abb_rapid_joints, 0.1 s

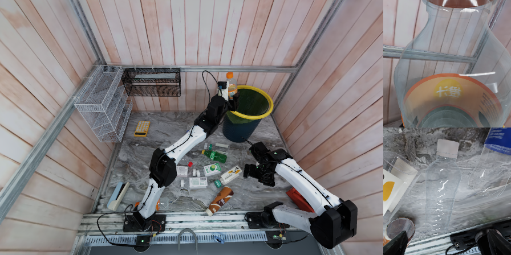R joints 19 68 53 -76 0 40, 162 -250 112, -1 0 -100, -37 -93 0, 89. L joints -44 126 124 6 -9 -18, 491 -134 401, 82 -57 8, -56 -76 32, 56. Camera -110 87 895, 62 -2 -78, -3 -100 1
T_ROB_R: MoveAbsJ [18.9,68.0,53.3,-75.7,0.3,40.0], vmax, fine, tool0;
T_ROB_R: g_MoveTo 89.5;
T_ROB_L: MoveAbsJ [-43.6,125.8,124.4,5.8,-8.7,-17.9], vmax, fine, tool0;
T_ROB_L: g_MoveTo 56.4;

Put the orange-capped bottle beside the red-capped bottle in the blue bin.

T_ROB_R: MoveAbsJ [19.0,67.8,53.2,-76.8,0.1,40.4], vmax, fine, tool0;
T_ROB_R: g_MoveTo 90.5;
T_ROB_L: MoveAbsJ [-44.7,138.7,137.4,14.2,-2.5,-5.8], vmax, fine, tool0;
T_ROB_L: g_MoveTo 16.7;
